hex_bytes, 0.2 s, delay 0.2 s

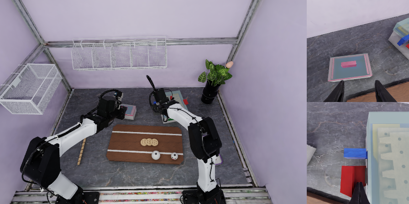R 30 785 593, -13 80 59, 98 1 21, 0. L -187 717 552, 23 57 79, 95 3 -30, 46. Camera 881, -1 77 64, 100 1 0

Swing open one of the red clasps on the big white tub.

7F57DB8078097F4800FFF8008008008008008007EC
